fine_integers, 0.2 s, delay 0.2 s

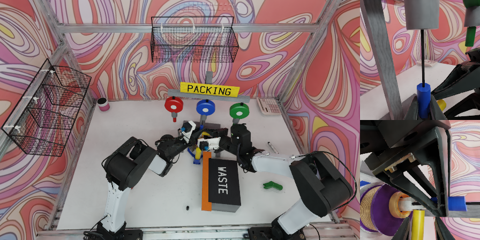R 388 -63 146, 68 64 -35, 51 -7 85, 31. L 397 -36 166, 59 -80 10, -80 -60 -4, 13. Camera -114 67 872, 63 -1 -78, -2 -100 0
38835,-6306,14643,13986,19679,16339,3107,39713,-3558,16633,15579,-8241,17539,1336

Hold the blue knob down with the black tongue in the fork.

37006,-7648,13906,14135,20069,16123,3182,39481,-3593,16134,15679,-8153,17349,0
